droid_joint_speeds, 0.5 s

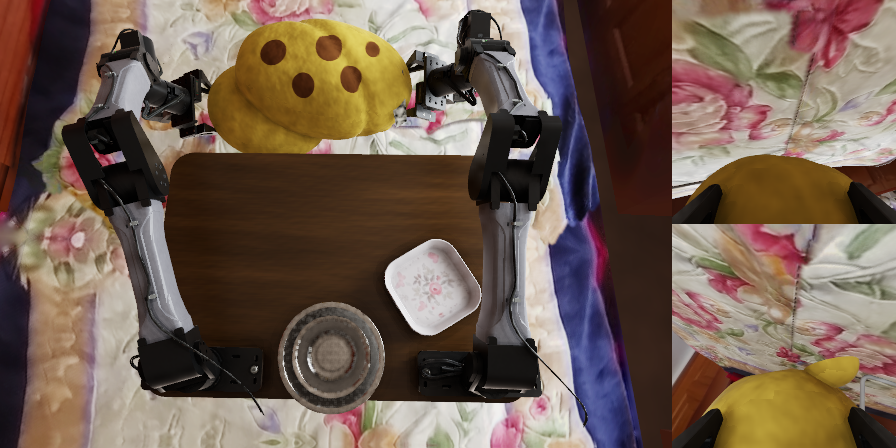R joints -1 166 142 -49 -38 88, 587 -138 397, 24 62 -75, -95 0 -31, 92. L joints 16 165 140 -57 31 -79, 548 303 371, 23 -46 -86, 97 10 21, 92. Camera 52 1 1187, 27 1 -96, 2 -100 -1

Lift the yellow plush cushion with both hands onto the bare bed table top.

[0.01, -0.15, 0.02, -0.09, -0.01, 0.01, 0.00, -0.01, -0.16, 0.01, -0.09, 0.03, 0.00, 0.00]
